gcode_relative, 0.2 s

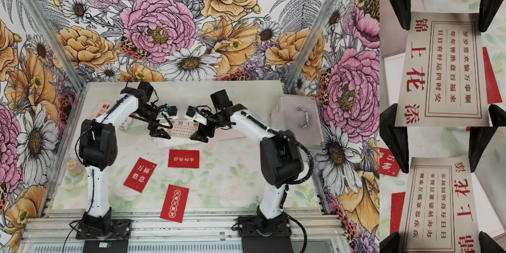R 370 -48 139, 14 69 -71, 98 -22 -2, 89. L 391 58 126, -14 -69 -71, -98 18 2, 95. Camera -150 -13 966, 54 -1 -84, -2 -100 0

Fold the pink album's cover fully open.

T1 G91 G1 X-0.3 Y0.0 Z-0.1 A0.0 B0.0 C0.0 S85.5
T2 G91 G1 X0.2 Y0.0 Z-0.4 A0.3 B0.3 C0.2 S90.1
